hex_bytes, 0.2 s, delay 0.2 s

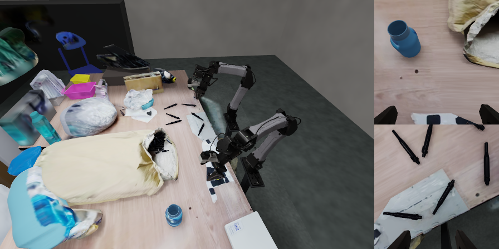R 85 728 1088, -34 94 6, 28 4 96, 52. L 96 753 471, -69 69 -20, -25 3 97, 92. Camera 954, 0 68 73, 100 0 0

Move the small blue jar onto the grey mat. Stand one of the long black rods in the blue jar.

7B883892379F7A78E974D77877F9498538D27C2000
